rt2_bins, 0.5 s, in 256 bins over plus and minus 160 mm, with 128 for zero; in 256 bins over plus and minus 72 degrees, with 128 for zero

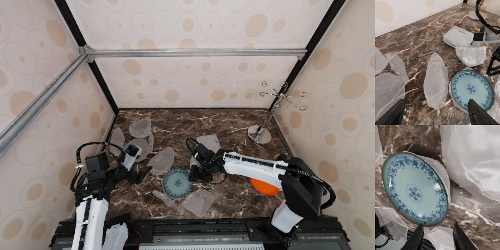R 203 24 63, -3 42 -91, 3 -91 -42, 34. L 235 245 191, 65 -57 -50, -65 -76 0, 83. Camera -58 62 795, 64 -1 -77, -1 -100 1

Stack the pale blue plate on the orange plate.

0 129 131 113 128 128 128 169 128 128 128 128 128 128 45
